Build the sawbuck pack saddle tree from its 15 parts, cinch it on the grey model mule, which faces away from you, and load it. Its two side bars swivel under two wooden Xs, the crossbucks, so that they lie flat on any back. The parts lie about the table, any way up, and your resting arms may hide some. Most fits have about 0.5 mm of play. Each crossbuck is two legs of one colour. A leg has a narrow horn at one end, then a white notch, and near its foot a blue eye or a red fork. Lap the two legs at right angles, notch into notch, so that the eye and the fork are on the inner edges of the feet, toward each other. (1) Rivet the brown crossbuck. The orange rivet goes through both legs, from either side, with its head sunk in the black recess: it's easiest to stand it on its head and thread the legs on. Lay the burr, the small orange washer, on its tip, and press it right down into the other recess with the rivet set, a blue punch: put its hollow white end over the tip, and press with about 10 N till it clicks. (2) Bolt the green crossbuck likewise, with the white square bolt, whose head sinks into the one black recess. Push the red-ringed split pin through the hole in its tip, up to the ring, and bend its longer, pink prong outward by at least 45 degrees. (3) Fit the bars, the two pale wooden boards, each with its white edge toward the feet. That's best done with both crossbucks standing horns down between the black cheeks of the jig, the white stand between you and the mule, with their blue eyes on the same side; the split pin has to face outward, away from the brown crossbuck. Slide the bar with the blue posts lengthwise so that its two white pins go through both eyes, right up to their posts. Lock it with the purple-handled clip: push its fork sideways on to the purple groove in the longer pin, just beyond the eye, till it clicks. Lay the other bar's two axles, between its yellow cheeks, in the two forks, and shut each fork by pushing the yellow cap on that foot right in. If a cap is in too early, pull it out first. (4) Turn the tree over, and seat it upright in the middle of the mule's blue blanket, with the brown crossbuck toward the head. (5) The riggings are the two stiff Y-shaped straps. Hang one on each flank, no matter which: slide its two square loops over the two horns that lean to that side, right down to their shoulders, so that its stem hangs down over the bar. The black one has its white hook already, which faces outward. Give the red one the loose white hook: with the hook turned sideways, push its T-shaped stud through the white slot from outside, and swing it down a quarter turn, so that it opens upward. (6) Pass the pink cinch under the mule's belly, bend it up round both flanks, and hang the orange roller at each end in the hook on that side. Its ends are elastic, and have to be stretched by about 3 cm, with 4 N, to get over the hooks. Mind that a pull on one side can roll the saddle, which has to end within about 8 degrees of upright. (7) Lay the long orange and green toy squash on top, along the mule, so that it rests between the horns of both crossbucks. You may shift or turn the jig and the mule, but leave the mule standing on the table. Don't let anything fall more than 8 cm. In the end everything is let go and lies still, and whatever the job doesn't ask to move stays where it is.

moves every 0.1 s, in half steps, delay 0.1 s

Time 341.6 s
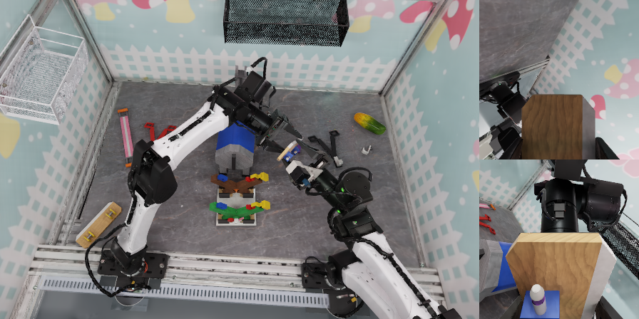C560 R538663352437497577556429543055 L543673361583546467556429542055

R498500498500500500521
R498500500500500500521
R507502491500500500519
R515504483 L500496500
